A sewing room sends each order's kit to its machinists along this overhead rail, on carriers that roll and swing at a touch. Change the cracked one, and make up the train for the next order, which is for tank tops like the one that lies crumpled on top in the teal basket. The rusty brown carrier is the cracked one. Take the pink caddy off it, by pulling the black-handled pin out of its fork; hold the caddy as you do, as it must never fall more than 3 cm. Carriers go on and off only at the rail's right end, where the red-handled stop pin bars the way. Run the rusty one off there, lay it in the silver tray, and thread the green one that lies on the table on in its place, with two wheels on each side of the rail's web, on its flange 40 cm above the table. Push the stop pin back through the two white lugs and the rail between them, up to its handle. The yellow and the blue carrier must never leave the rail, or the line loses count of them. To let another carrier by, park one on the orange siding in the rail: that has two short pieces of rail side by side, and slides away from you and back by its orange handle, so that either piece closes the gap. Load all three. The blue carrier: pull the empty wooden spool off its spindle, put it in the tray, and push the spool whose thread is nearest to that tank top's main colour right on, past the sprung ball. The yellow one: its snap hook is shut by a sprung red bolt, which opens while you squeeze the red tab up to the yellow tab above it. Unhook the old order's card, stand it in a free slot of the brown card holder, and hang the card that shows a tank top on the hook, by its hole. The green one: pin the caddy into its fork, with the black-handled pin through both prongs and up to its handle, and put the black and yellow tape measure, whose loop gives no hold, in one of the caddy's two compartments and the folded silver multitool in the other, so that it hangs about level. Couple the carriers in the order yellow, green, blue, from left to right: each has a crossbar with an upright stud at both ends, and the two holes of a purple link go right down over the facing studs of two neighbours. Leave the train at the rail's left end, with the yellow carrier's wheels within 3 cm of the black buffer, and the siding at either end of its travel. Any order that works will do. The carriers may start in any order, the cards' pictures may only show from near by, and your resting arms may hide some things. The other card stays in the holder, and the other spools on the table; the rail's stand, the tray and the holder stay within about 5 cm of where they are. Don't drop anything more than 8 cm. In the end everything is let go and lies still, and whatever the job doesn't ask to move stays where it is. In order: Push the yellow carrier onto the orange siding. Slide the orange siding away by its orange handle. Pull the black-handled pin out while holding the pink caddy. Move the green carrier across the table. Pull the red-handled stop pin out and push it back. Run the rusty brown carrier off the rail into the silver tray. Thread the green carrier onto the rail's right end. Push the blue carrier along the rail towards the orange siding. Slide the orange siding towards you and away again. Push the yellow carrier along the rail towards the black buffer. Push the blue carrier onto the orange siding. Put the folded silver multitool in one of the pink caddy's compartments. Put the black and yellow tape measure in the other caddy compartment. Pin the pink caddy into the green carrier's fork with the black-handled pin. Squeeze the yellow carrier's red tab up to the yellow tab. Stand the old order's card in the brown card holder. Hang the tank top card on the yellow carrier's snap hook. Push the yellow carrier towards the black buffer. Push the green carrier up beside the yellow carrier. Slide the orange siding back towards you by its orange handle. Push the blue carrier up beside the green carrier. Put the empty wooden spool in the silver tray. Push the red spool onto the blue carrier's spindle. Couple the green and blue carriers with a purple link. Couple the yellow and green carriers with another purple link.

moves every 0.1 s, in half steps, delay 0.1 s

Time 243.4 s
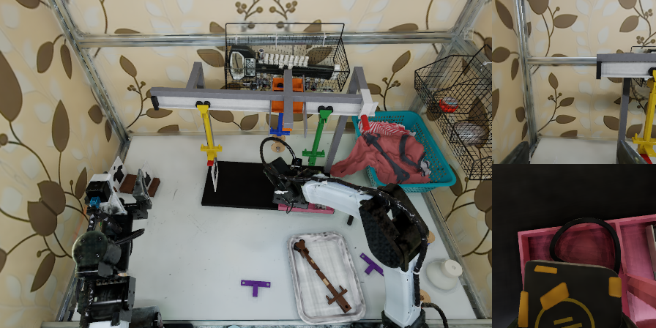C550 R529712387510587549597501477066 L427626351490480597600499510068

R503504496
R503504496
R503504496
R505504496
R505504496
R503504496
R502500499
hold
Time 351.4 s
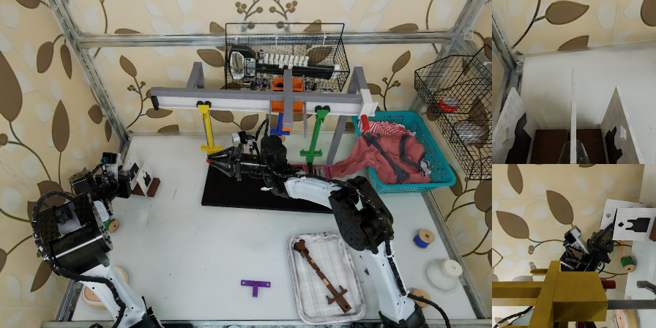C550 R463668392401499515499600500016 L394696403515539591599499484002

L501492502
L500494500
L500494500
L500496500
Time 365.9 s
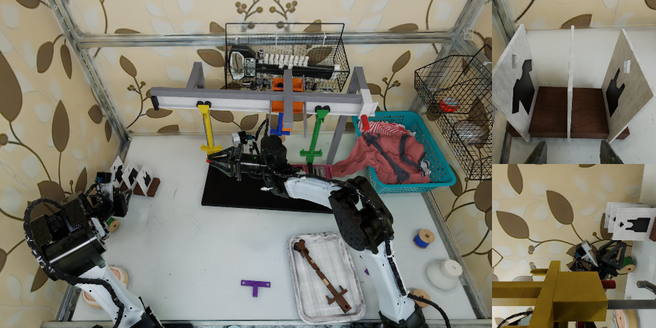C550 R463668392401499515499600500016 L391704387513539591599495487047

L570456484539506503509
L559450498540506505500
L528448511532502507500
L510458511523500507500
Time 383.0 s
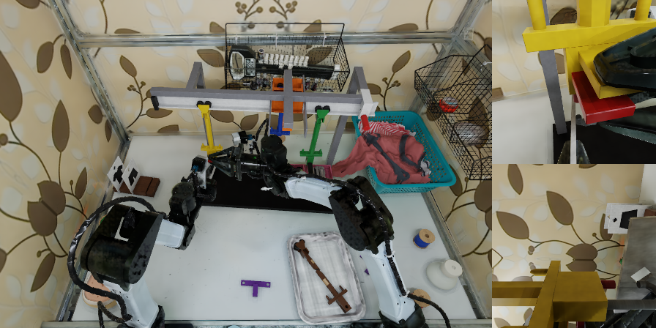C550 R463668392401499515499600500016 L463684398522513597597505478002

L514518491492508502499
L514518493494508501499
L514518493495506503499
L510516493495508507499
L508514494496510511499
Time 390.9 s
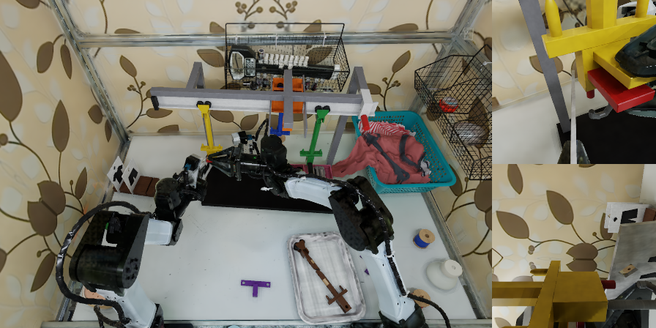C550 R463668392401499515499600500016 L459683397534516593592513464002

L501516497
L501512497
L502506499
hold
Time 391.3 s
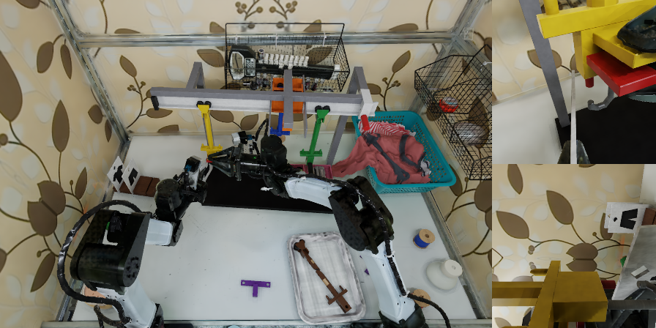C550 R463668392401499515499600500016 L459685397534518592592512464002

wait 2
L500496500503500505499
L500494500505498511499
L498492501508498521499
L495490503510498526499
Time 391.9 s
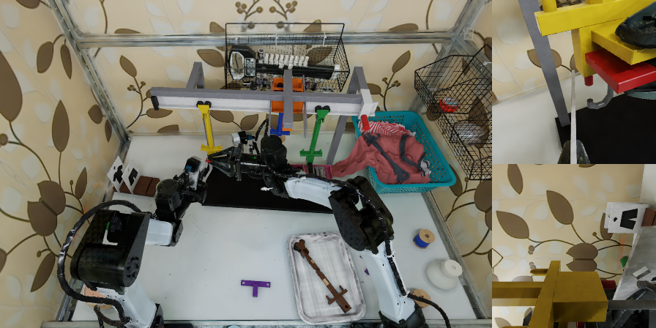C550 R463668392401499515499600500016 L459685397533518592592515464002

L495486503513500536499
L493480503518500542499
L493474503521498548499
L493468503524498549499
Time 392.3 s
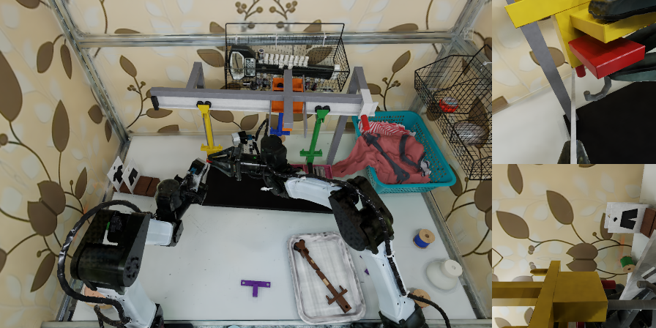C550 R463668392401499515499600500016 L458687397531520593588531464002

L494460505526498549499
L492452506531498550499
L494452505527498542499
L500452504526498534499
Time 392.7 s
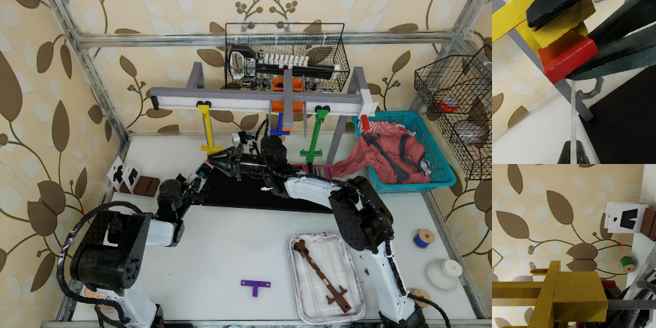C550 R463668392401499515499600500016 L458686397527520594578553466002

L503450505522498523499
L504452505519498515499
L504460503515500508499
L504470500510502502499
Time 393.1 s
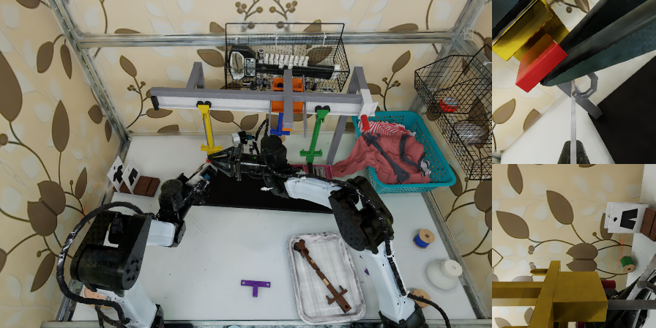C550 R463668392401499515499600500016 L458686397525519595573561469002

L504470500509502500499
L504470500509502500499
L505470502509502500499
L504470500509502500499
L504470500509502500499
L504470500509502500499
L504470500509500500499
L505474502509502500499
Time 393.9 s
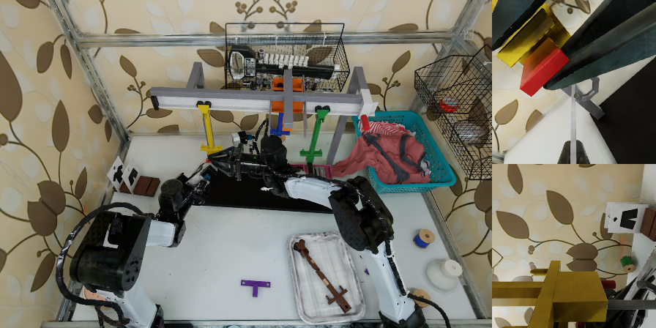C550 R463668392401499515499600500016 L458684397525518595573562470002

L504484503
L499492503
L499496503
L499498503
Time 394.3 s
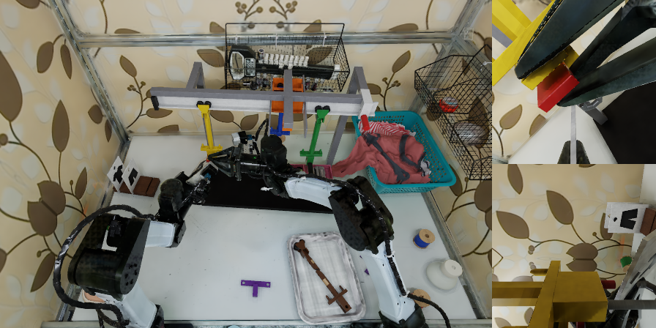C550 R463668392401499515499600500016 L458682397525515595572563471002

hold
hold
hold
hold
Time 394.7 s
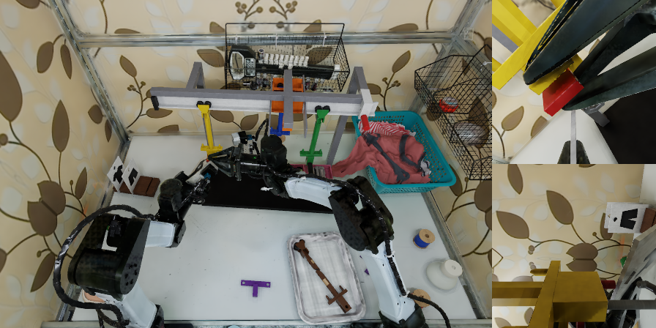C550 R463668392401499515499600500016 L458682397526514596572563471002

L501504502
L499504503
L499504503
L499504503
L501504502
L501504502
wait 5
L502502499
L503504501
L504504500
L504506500
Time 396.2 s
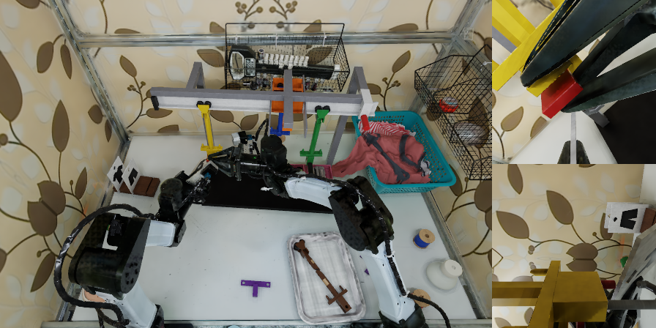C550 R463668392401499515499600500016 L459682398526515595572563471002

L505504497501498502499
L505504497502498499499
L505502497501498497499
L503504496500498496499
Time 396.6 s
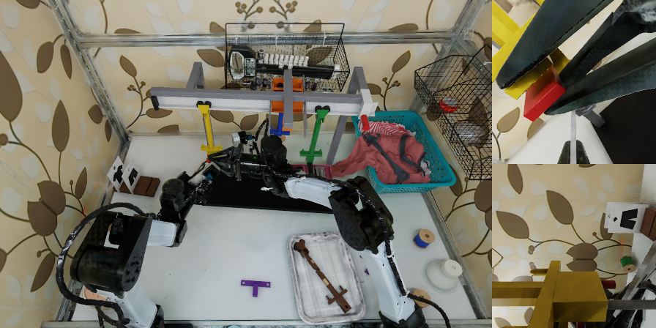C550 R463668392401499515499600500016 L460683397527515595572563469002

L501504497499498494499
L503504496500498491499
L505502497499498489499
L507504497495500485499
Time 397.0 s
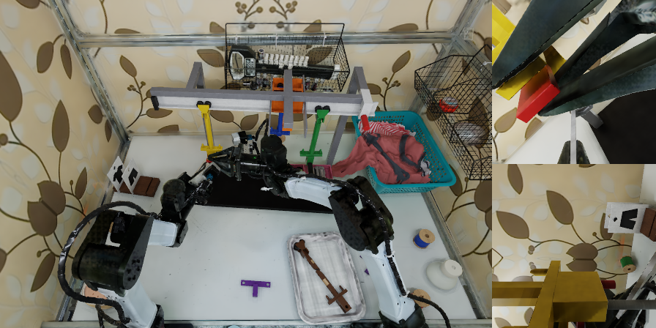C550 R463668392401499515499600500016 L461684397528515595573561469002

L508508494493500481499
L507508497491500478499
L510508497489500477499
L510510497488500475499
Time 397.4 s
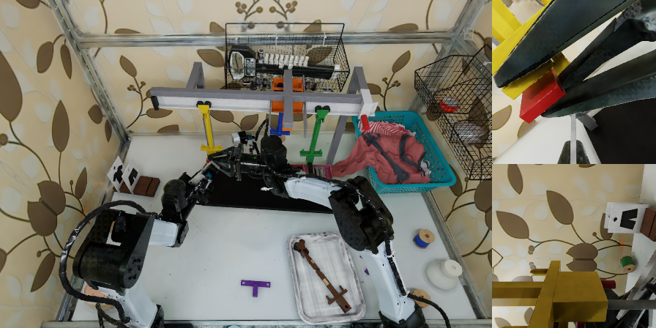C550 R463668392401499515499600500016 L461684397528515595578554468002

L510512497487500473499
L512512497484502472499
L513514498483502470499
L513514498482502469499
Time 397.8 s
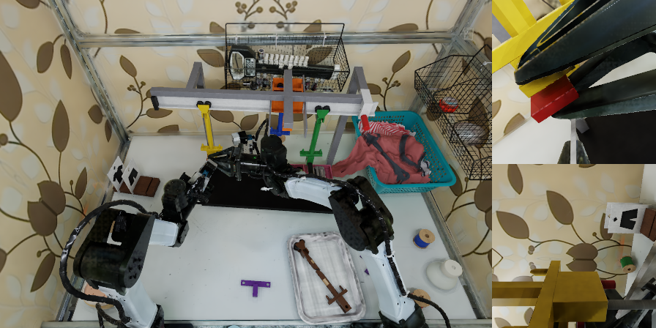C550 R463668392401499515499600500016 L462684397530516594584542466002

L513514498482502467499
L514510497483502466499
L516504497487502464499
L513512494486496467499
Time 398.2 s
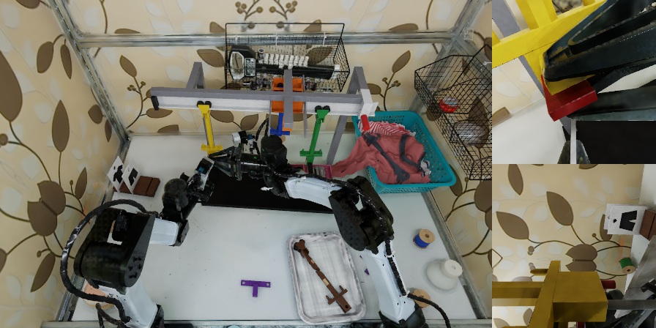C550 R463668392401499516499600501016 L463684397532516593590527465002

L511520490484490468499
L508520489486486471499
L505514491490482474499
L497510493492482479499
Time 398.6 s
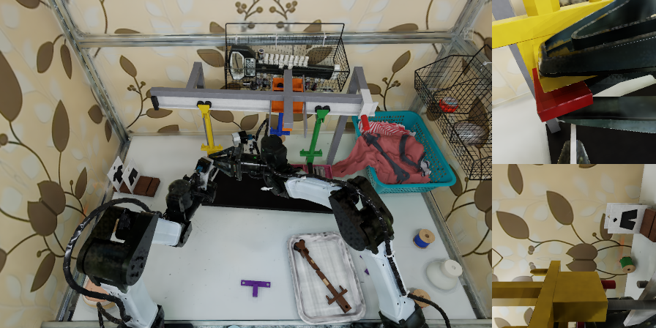C550 R463668392401499515499600500016 L466685397532517593593512466002

L492512493492484484499
L492512493495488489499
L493510495497492495499
L493510495498494496499
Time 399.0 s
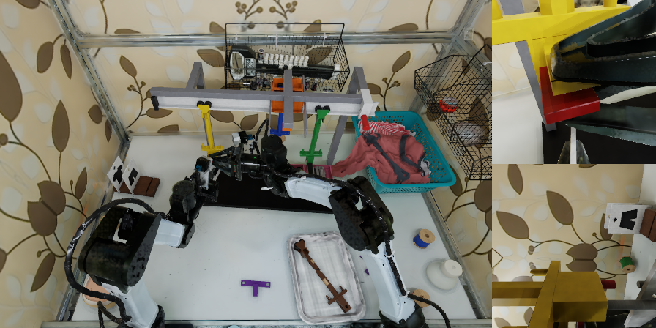C550 R463668392401499515499600500016 L466685397529517594595506470002

L495508494
L495508494
L494508492
L494510492
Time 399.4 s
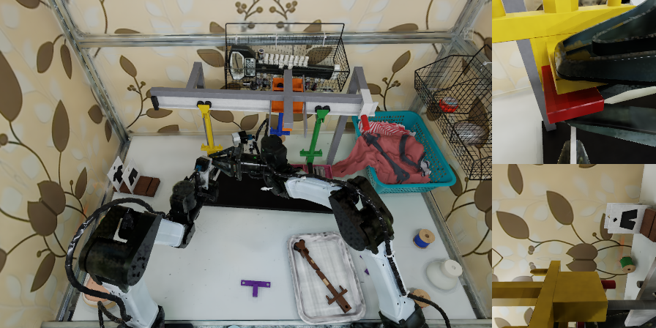C550 R463668392401499515499600500016 L466685397529517594595505470002

L494508492
L495508494
L496508495
L496504497
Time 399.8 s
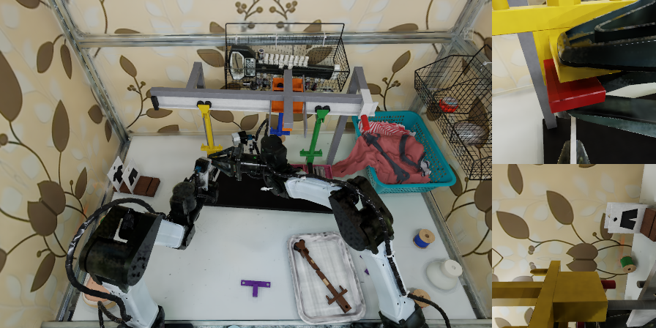C550 R463668392401499515499600500016 L466686396527517595596505472002

hold
hold
hold
R500502500500500500515
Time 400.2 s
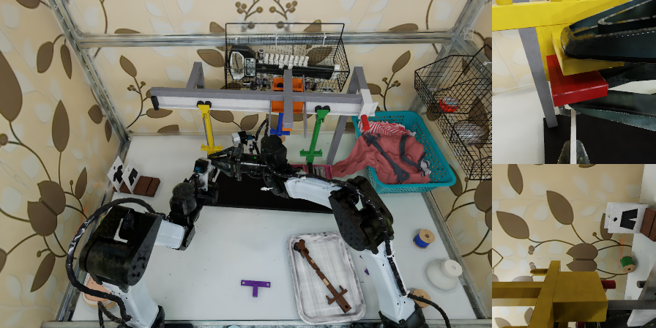C550 R463668392401499515499600500016 L466686396527517595596505472002

R500504500500500500515
R500504500503500501511
R500496500506500504500
R500496500506500504528
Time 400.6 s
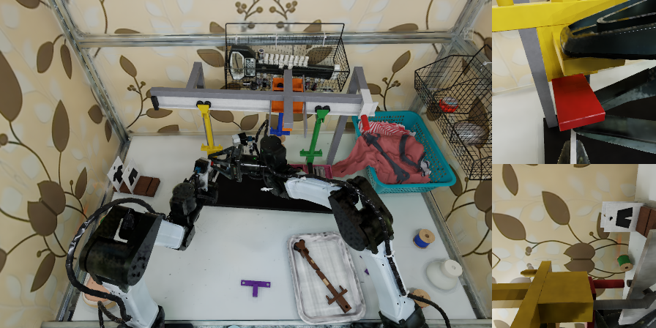C550 R463670392401501515500600498030 L466686396527517595596505472002

R501496502506502504528
R511488499509500505515
R519482498510500506500
R529482495509500505500
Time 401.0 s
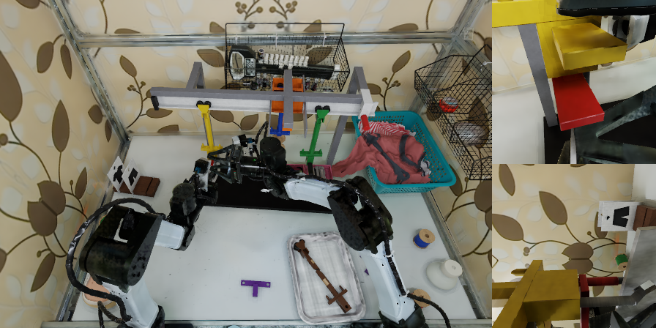C550 R464672392401501515501600497057 L465687396527518595596505472002

R536480496506500504500
R543470492509498505500
R548468488509498505500
R549470483509498505500
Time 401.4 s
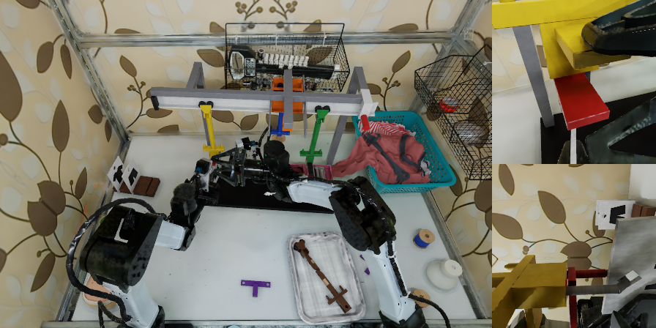C550 R467673390401501515501600496058 L467686396529517594595504470002

R549472478509500505500 L496500502
R537470484509498505500 L496502502
R525468492511498504500 L495502503
R516444501518500509500 L498502501498498501525
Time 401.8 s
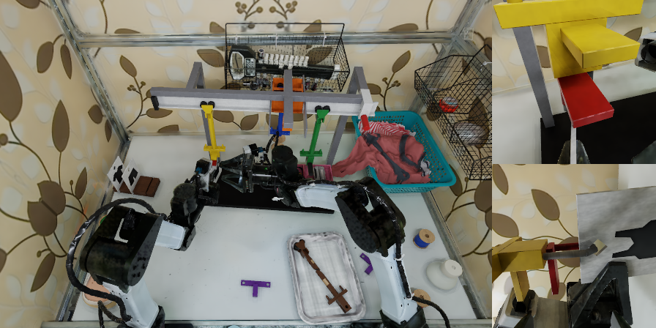C550 R472678387401505515504600492058 L467686396528517595596505471002

R513438505519500511500 L500502500498500501525
R513436505519502511500 L501500502500500500518
R513436505519502511500 L503496501
R512438505519502511500 L501494502
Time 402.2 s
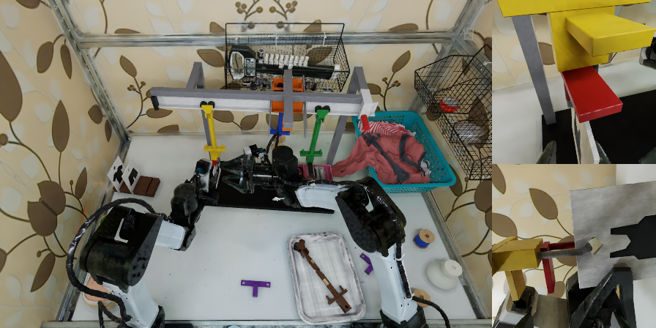C550 R473676387401504515503600492058 L466687396527519594596505472026

R508448503518500509500 L501494502
R504468500512500505500 L503494501
R500492500 L503492501
R498504501 L501494502
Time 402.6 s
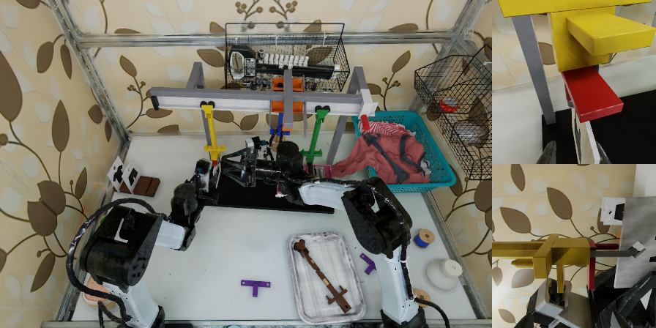C550 R474669387401499515499600500058 L466687396527519594596505472026

R498506501 L501494502
R498506501 L501494502
R498506501 L503494501
R498506501 L503496501
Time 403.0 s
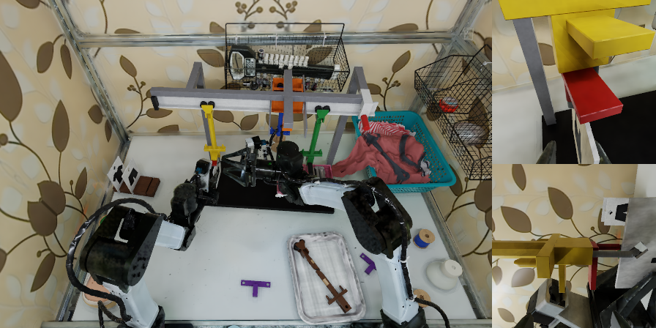C550 R474669387401499515499600501058 L466687396527518595596505472026

R498506501 L503496501
R498506501
R498506501
R499504503
R499504503
R499504503
R499504503
R498504501
hold
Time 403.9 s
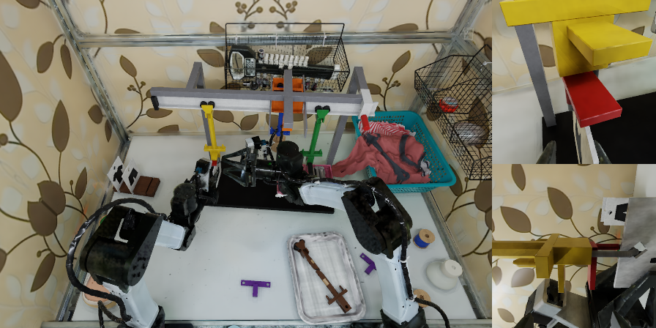C550 R474669387401499515499600500058 L466687396527518595596505472026

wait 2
R502496499502502499500 L497500495
R502492495504504498500 L495500489
R514482491510510497500 L492500479
R523472489515516495500 L487500469498500501500
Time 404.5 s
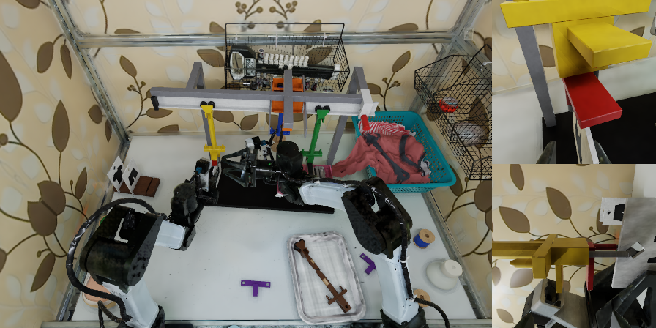C550 R474670388401500516500600501058 L466687396527518595596505472026

R538456482523524493500 L481500456496498502500
R548442479531528491500 L478494451
R564438476539532488500 L477484435
R573442476544536485500 L478484422498498501500
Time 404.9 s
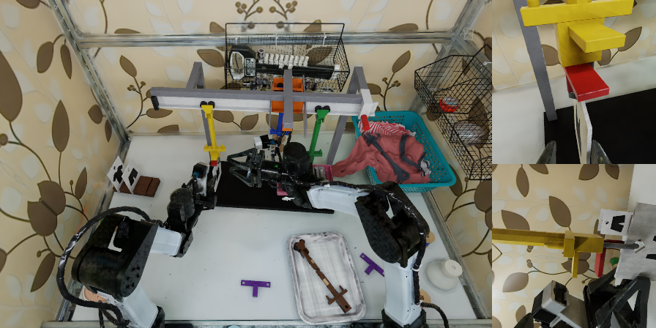C550 R481663385404501527505599513058 L465685389527517595596505472026

R584448472550538480500 L492432442509490496540
R592450471554538478500 L507384472520484490540
R600452472558538476500 L517354494527476487523
R603452470561536475500 L514344506527472487500
